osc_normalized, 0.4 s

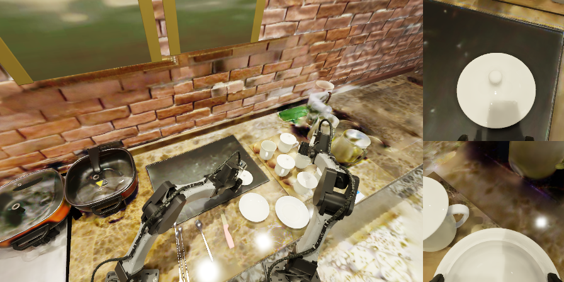R 533 -548 148, 73 -32 -61, -41 -91 0, 73. L 398 -145 79, 52 -56 -65, -75 -66 -3, 41. Camera -109 25 900, 69 -4 -72, -4 -100 1

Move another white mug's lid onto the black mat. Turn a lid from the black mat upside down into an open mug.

[-0.001, -0.004, 0.001, -0.008, 0.006, 0.000, -0.29, 0.000, 0.000, 0.000, 0.000, 0.000, 0.000, 0.11]
